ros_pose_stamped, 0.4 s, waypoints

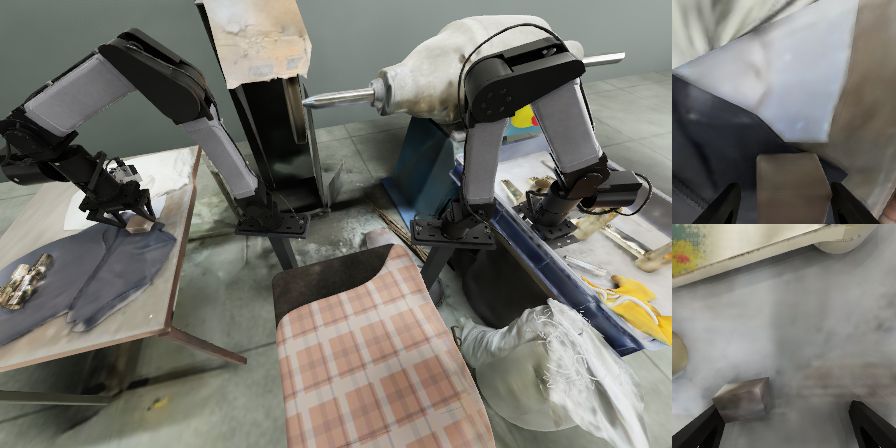R 11 -465 13, 12 -24 -96, -94 -35 -3, 92. L -93 545 127, 0 1 -100, 34 -94 -1, 65. Camera -415 -9 559, 62 11 -78, 11 -99 -5
right_pose: {position: {x: 0.0112, y: -0.4649, z: 0.0135}, orientation: {x: 0.812, y: -0.568, z: 0.119, w: 0.063}}
right_gripper: {position: 0.0916}
left_pose: {position: {x: -0.0929, y: 0.5451, z: 0.1268}, orientation: {x: -0.985, y: -0.172, z: 0.001, w: 0.004}}
left_gripper: {position: 0.0654}

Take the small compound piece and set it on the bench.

right_pose: {position: {x: 0.0156, y: -0.4701, z: 0.0585}, orientation: {x: 0.783, y: -0.606, z: 0.132, w: 0.053}}
right_gripper: {position: 0.0511}
left_pose: {position: {x: -0.0927, y: 0.5443, z: 0.1259}, orientation: {x: -0.985, y: -0.173, z: 0.001, w: 0.003}}
left_gripper: {position: 0.0659}
